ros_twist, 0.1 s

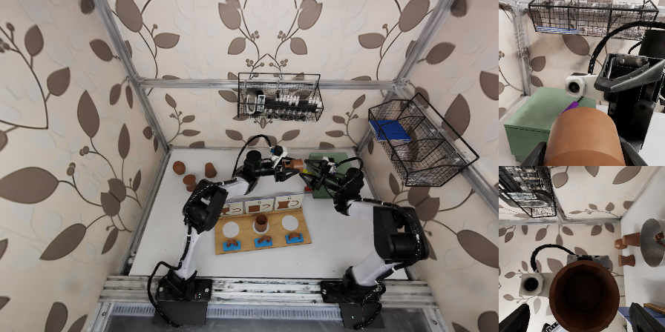R 406 -161 234, 55 83 3, -3 6 -100, 82. L 420 -120 234, 11 -99 4, -99 -11 7, 57. Camera -124 55 898, 63 1 -77, 1 -100 -1

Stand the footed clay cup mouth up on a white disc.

right_twist: {linear: {x: 0.010, y: 0.017, z: -0.001}, angular: {x: 0.00, y: 0.00, z: 0.00}}
right_gripper: {position: 0.082}
left_twist: {linear: {x: 0.000, y: 0.000, z: 0.000}, angular: {x: 0.00, y: 0.00, z: 0.00}}
left_gripper: {position: 0.051}
